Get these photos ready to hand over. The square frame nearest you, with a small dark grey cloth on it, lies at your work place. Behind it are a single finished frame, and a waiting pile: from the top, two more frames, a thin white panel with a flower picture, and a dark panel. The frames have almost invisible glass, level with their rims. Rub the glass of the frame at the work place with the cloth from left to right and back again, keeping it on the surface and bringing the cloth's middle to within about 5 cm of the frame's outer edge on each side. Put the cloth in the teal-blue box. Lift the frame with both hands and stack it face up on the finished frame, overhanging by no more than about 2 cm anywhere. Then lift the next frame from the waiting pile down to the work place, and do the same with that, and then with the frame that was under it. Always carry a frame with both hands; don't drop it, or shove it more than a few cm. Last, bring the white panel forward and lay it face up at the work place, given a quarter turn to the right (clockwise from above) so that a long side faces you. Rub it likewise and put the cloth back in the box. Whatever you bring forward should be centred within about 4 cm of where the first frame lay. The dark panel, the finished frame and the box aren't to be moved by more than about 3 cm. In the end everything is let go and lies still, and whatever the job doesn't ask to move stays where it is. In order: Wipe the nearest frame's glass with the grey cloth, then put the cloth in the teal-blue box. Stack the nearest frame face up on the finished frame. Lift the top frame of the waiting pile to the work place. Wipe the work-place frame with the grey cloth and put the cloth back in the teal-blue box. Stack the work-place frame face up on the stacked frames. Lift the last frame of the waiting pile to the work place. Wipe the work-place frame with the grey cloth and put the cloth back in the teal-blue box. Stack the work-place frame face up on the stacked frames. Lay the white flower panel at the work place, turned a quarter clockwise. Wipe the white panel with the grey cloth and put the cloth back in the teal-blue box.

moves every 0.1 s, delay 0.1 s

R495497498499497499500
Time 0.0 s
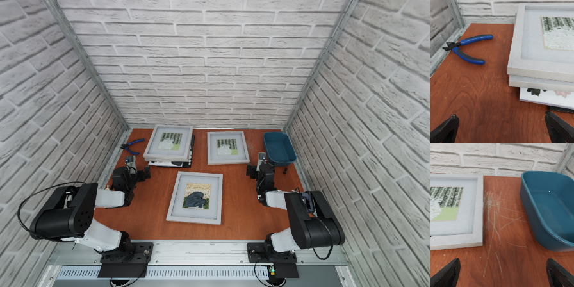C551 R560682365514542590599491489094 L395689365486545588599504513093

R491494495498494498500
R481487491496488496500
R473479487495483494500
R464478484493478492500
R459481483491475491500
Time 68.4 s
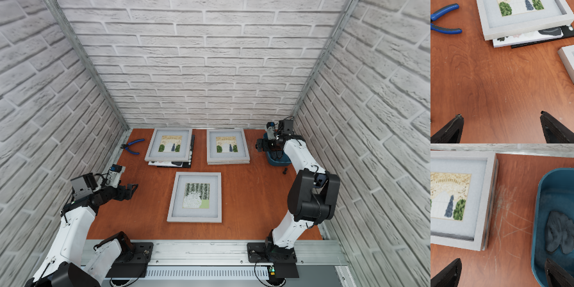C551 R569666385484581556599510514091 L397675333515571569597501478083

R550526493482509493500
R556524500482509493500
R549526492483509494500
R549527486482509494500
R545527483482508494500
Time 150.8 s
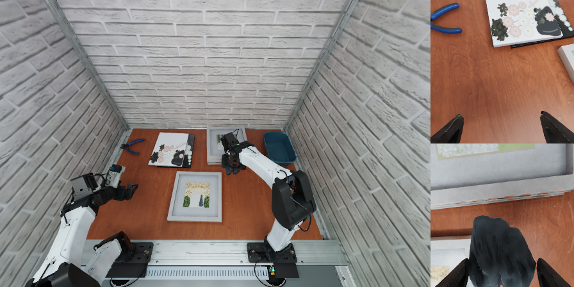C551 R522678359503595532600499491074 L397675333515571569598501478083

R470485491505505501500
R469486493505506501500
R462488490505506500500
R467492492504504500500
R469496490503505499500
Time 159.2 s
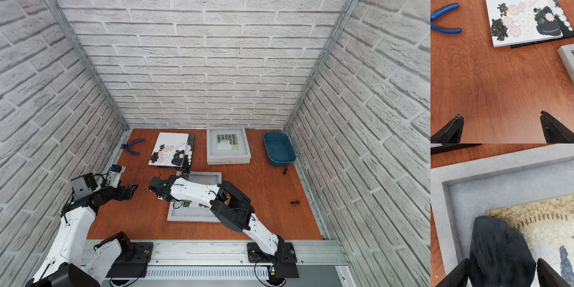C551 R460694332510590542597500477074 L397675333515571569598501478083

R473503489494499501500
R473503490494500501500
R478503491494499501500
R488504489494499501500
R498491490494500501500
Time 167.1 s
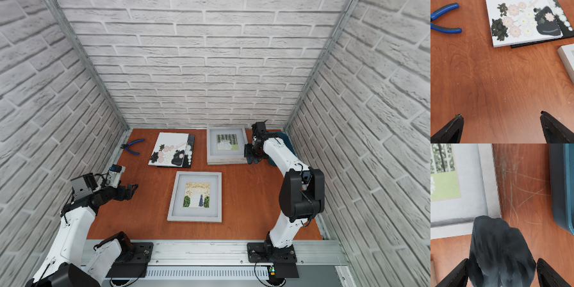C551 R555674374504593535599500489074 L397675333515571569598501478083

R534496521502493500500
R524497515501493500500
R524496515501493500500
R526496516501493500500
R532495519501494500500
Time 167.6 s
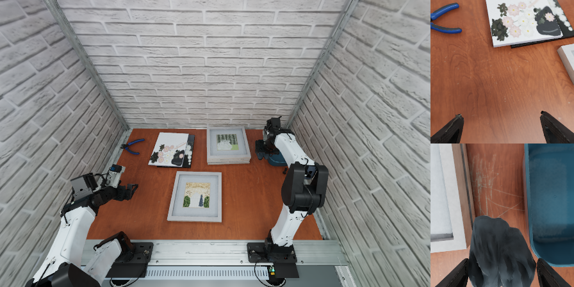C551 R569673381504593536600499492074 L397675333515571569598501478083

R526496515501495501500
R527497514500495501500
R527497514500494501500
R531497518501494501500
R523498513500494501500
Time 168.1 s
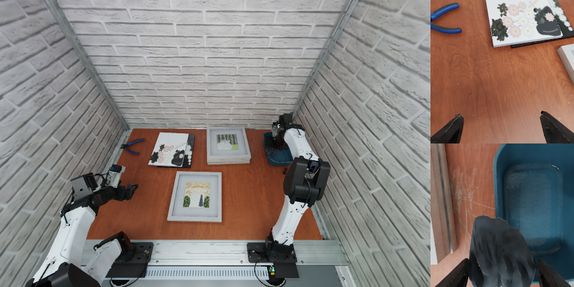C551 R582673388503593537600499495074 L397675333515571569598501478083

R526500511500495501500
R527500513500494501500
R528500515500494501500
R523512513500494501500
R518524508499495501500
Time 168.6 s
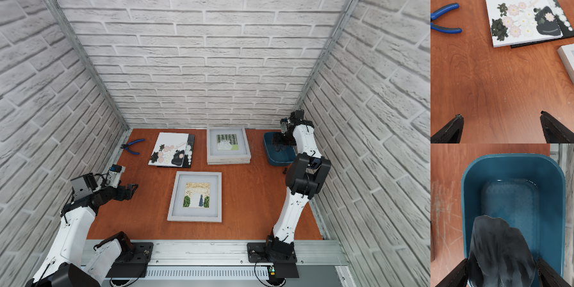C551 R596673394503593538600498497074 L397675333515571569598501478083

R507537504499496502500
R501540505500496502500
R497539505501497501500
R498527507503497501500
R499521509504497500500
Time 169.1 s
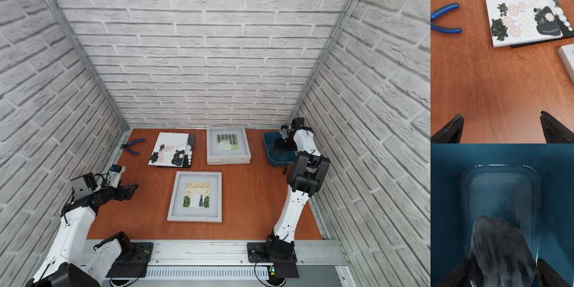C551 R600687393501594533600500498074 L397675333515571569598501478083

R499517509505498500500
R498517508504498501500
R498518506503498501500
R498514506502498501500
R497513505502498501500
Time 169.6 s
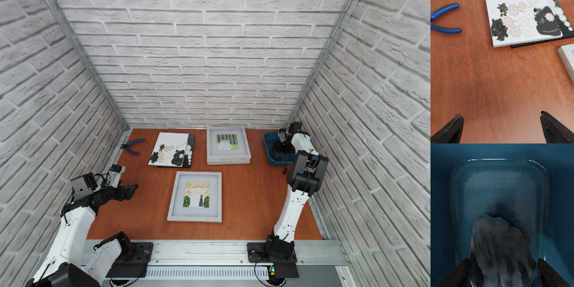C551 R601693394501594535600499499074 L397675333515571569598501478083

R497513504
R497514502
R497515502
R497513502
R497510502
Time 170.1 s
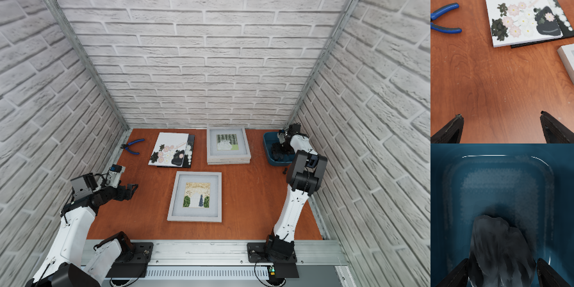C551 R601696394502593536600499499074 L397675333515571569598501478083

R497506502
R496505502501498501514
R496505502501498501513
R496505501501498502509
R496505500
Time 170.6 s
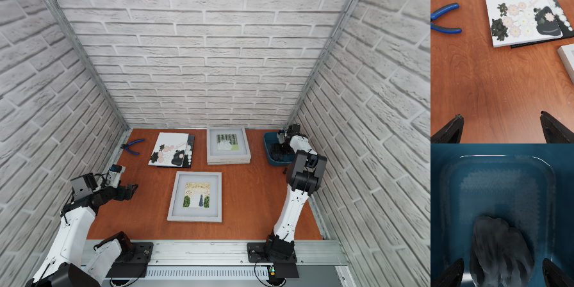C551 R601697395502593537600499499086 L397675333515571569598501478083

R497504500
R498502500
R499502500
hold
hold
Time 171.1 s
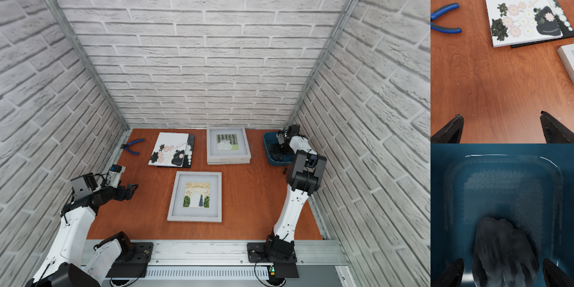C551 R600698395500593537600500501087 L397675333515571569598501478083

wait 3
R501490499
R500480499
R500465499
R500450501
R501446501
R497444496
R493443491
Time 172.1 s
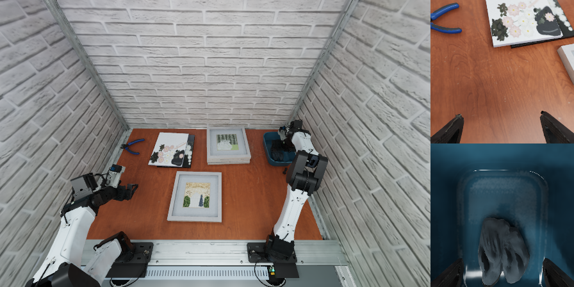C551 R600690396499593536600501501087 L397675333515571569598501478083

R482450482502498501500
R472455475505497502500
R471463476505497502500
R467468481508496502500
R467474486510497501500
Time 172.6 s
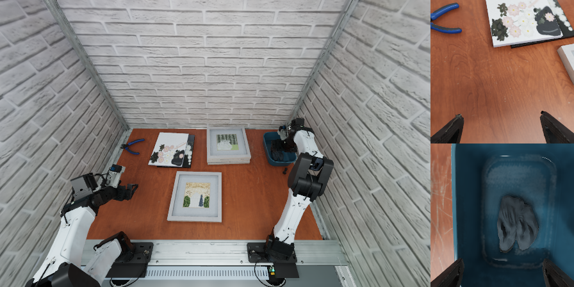C551 R593681387495594534600504503087 L397675333515571569598501478083

R463480480509497502500
R471477488510498502500
R472473491512498502500
R471473489512498502500
R465477482511498503500
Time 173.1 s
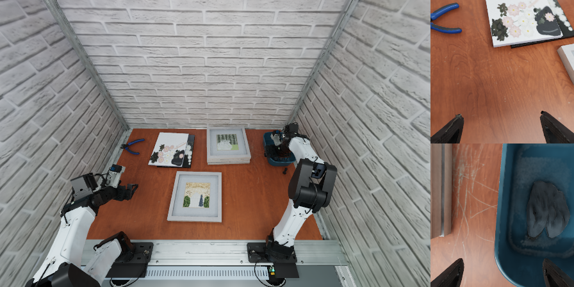C551 R581681378491593537599507508087 L397675333515571569598501478083

R471476488510498503500
R471476489510498503500
R471478488510499503500
R464481480510498504500
R470480486509499503500
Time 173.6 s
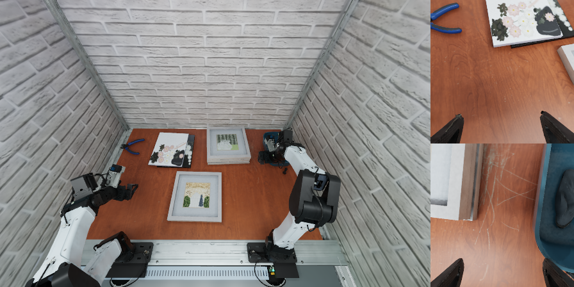C551 R569680369486590540599510513087 L397675333515571569598501478083

R471479488510499503500
R471479488510499504500
R465483480509498504500
R471482485509499504500
R471482486509499504500 L505502499500501500500
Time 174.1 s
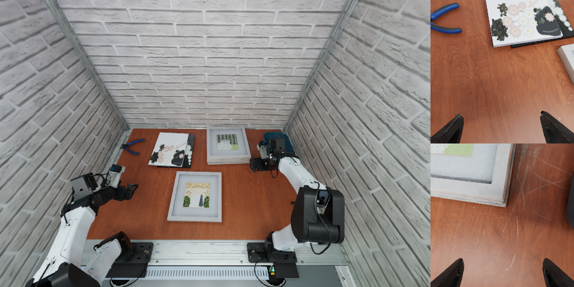C551 R556679360480588543597513519087 L397675333515571569598501478083

R471483485509500505500 L511503498499502499500
R466485480509499505500 L516504497499502498500
R472484485509500504500 L513506496
R473485486509500504500 L519510494498501497500
R473487486509501504500 L526512493497501496500
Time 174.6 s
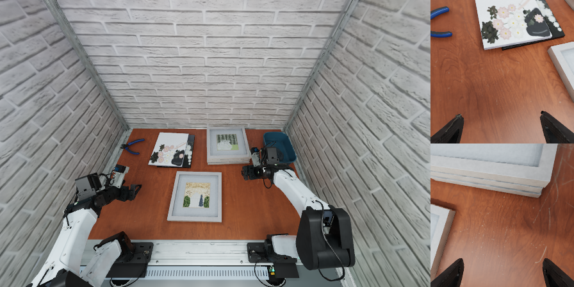C551 R544679351474585546596516524087 L402675333519570569596499473083

R469490481509500504500 L533513492497502495500
R476489487508501504500 L524509494498500496500
R477489488509502504500 L523509495498499496500
R475491488509502504500 L526510496498499496500
R469494482509501505500 L534512495498501495500
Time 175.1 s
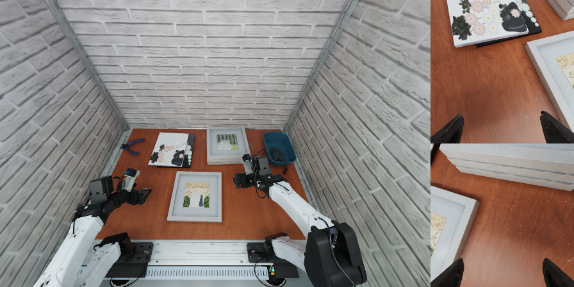C551 R532680342468582548593519530087 L416679329529571564594493465083

R477491489509503504500 L524509497498498496500
R478491491509504505500 L523508499499497496500
R476492491510504505500 L525507500499497496500
R471496485510502506500 L533509498499499495500
R478494491509503505500 L523507500500497496500
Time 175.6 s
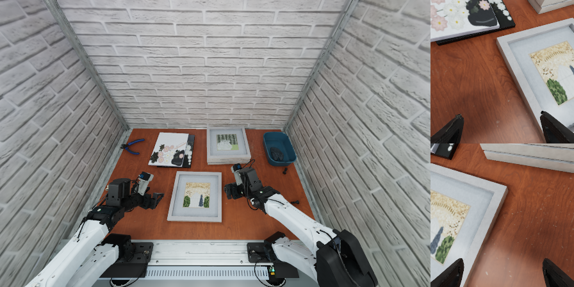C551 R519684331462579548591521536087 L431683325539571558590486458083

R479492494510505506500 L521507502500496496500
R479490497510505507500 L519507503500496496500
R478492495510504507500 L522507503500497496500
R482491497509505507500 L518506503500497497500
R485489501509506506500 L514503505501496497500
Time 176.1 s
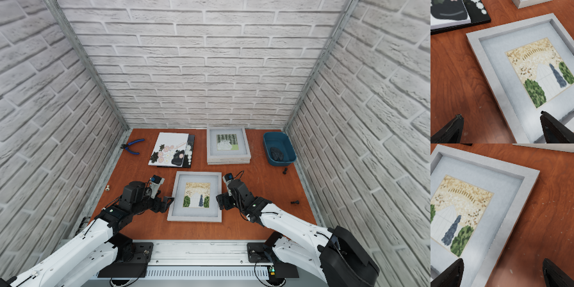C551 R510688323458576549589522541087 L443686322545571554586480454083

R490488505507506505500 L507501506502495498500
R492489506507506505500 L505502506502496498500
R493491505506505504500 L505503505502496499500
R492492502506504504500 L505504504501497499500
R493492502505504504500 L505503503
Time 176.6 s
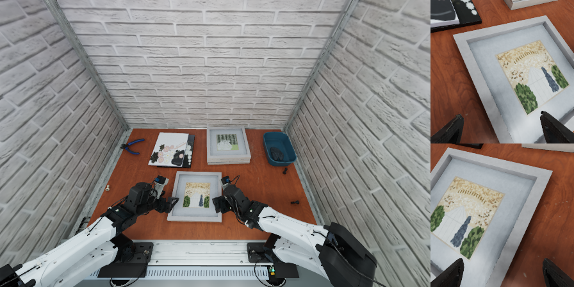C551 R506688321457574552588523541087 L448687322548570553585477453083

R493492503505504504500 L504503504501497499500
R493492503505504504500 L505503504
R494492503505504504500 L503504503
R496491505505504504500 L501503504501497500500
R498490507505505504500 L498502505502497500500
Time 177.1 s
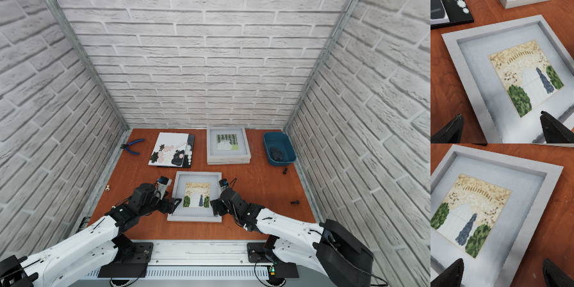C551 R503689319456573552588523542087 L451687321549569552585476453083

R499489507505504503500 L497502505502497501500
R499489506505504503500 L497502504502497501500
R499490506504504503500 L497502503501497501500
R499490505504503503500 L497502503
R500492505503502502500 L498502502
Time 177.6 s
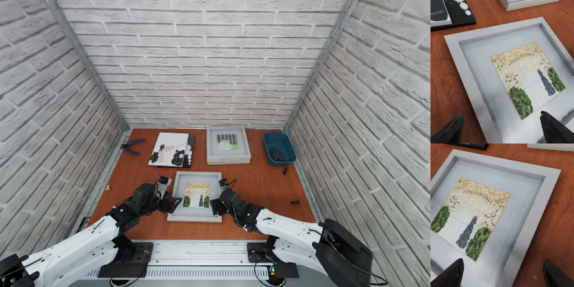C551 R503689320456571555588523541087 L451687322548569554586476454083

R499494503 L499501501
R499497501
hold
hold
hold
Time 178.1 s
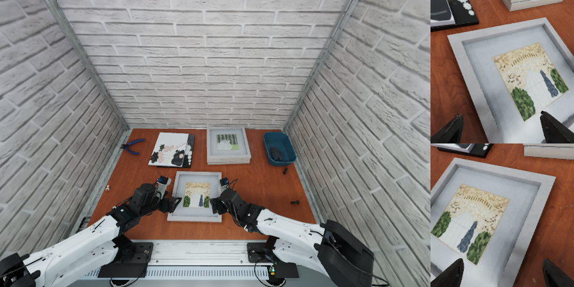C551 R503687321456569557589523540087 L450688323547569555586477455083

R499506505 L499507505
R499512511501500500500 L499513511
R499522513 L499522512
R499529511 L500523512
R498527506 L504518509504503498500
R496520504501497501500 L506513508505504497500
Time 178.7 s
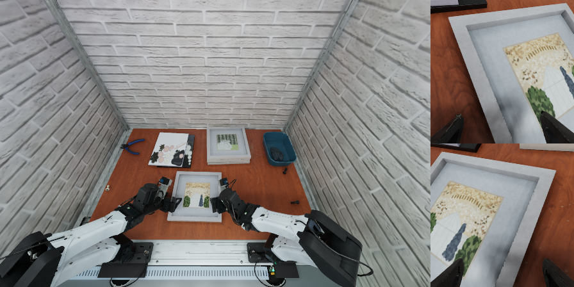C551 R504694324458570558590522538087 L448698324543573553588477459083

R495510504502498502500 L507502508506504497500
R495504503501498502500 L504500505504503498500
R497502502 L502500501
R498503500
R497505497 L504501497
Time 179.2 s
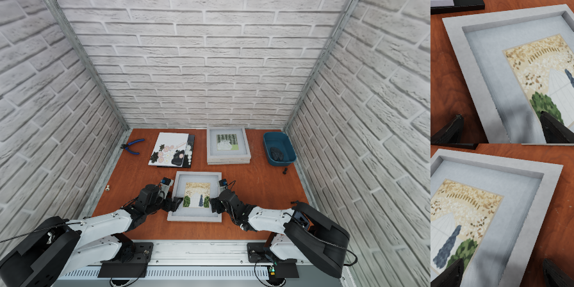C551 R502697325457568559589523539087 L450699327546569555587477456083

R495506494 L506501495
R491505491 L510501491
R488504489 L512500490
R491503493 L507501493
R492501497 L505500495
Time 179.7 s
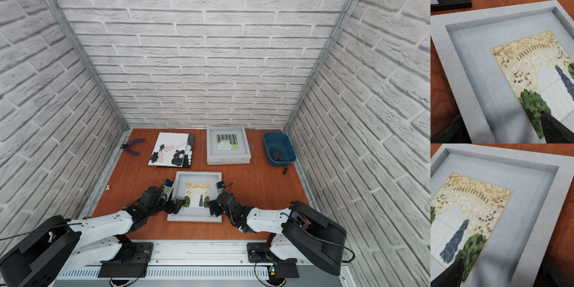C551 R500698322455569557588523541087 L453699324548569554586477453083

R492500497 L506500493
R492500497 L506500493
R490497498 L507497494
R489494500 L509494496498502499500
R488492501 L509491498498503498500
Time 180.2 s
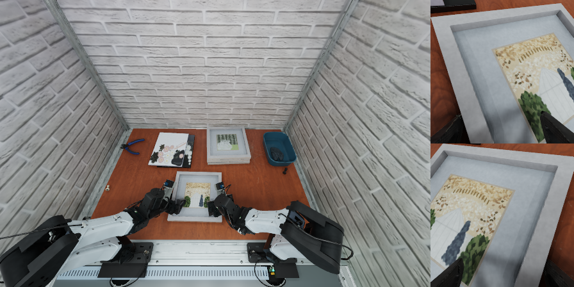C551 R499698322458569559590522538087 L454699324544569557588479457083

R487489502 L510489501498503498500
R488490502500497501500 L511489501499503498500
R488490502501497502500 L511490501499503497500
R488490502501497503500 L511489501500503497500
R488490502501497503500 L511489501500504497500
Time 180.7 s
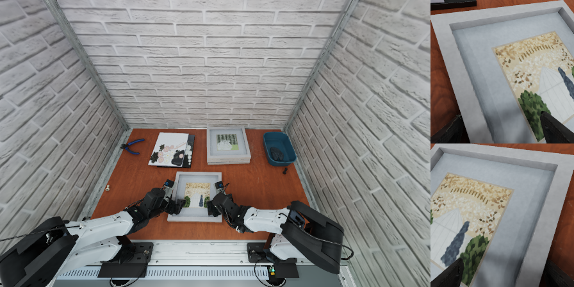C551 R499698322460571558591521537087 L453699324543571556588480458083

R488490502501497503500 L511489501500504497500
R488490502501497503500 L511490501501503496500
R488490502502497503500 L510490501501503496500
R489490502502497504500 L510490502502503496500
R489490502502497504500 L510490502502503496500
